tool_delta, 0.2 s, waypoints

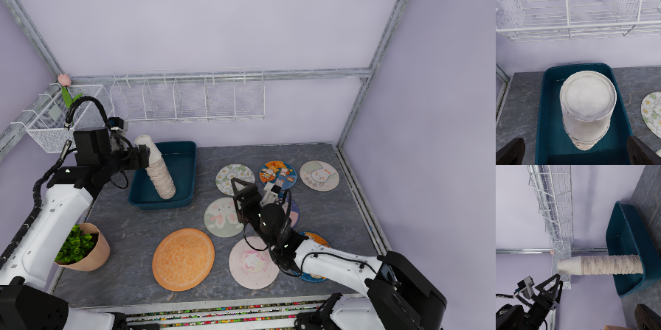R -37 573 392, -57 4 82, 3 100 -2, 93. L -359 509 498, -1 52 85, 100 0 2, 85. Camera 818, 0 76 66, 100 0 0

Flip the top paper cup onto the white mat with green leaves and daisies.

R502492502503502501500 L507503497499501502499
